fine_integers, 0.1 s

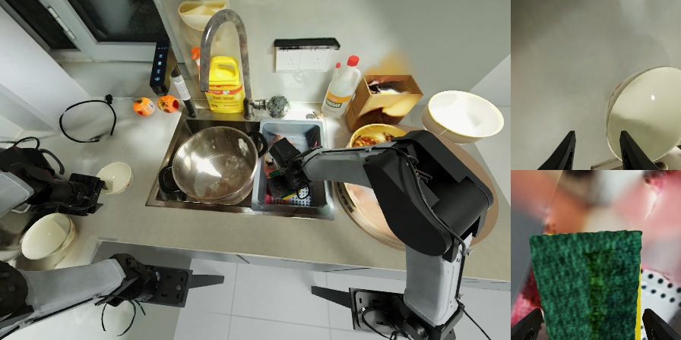R 336 -48 -58, 20 9 -98, 43 -90 1, 95. L 207 511 65, 28 20 -94, 96 -8 27, 44. Camera 47 3 578, 48 9 -87, 10 -99 -5
33566,-4784,-5807,-30043,-6788,-3363,9460,20714,51101,6478,22027,20948,5361,4444

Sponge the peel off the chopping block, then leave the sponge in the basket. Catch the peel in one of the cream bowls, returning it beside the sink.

34316,-4544,-6176,-30020,-6538,-3641,9460,21635,51971,5893,22023,21074,5776,4470
